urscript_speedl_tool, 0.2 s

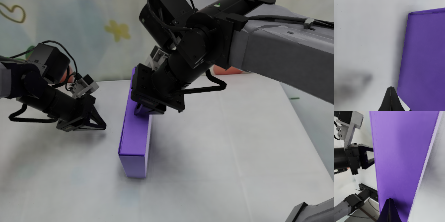R -37 363 227, -53 85 -3, 85 53 -1, 0. L -145 486 251, 63 78 -1, 78 -63 2, 0. Camera 541, 5 85 53, 100 -6 0

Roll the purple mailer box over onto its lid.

speedl(in_tool([0.002, -0.062, 0.037, -0.05, -0.02, 0.03]), a=5) # right
rq_move(255) # right
speedl(in_tool([0.001, 0.021, -0.045, -0.33, 0.02, -0.05]), a=5) # left
rq_move(255) # left
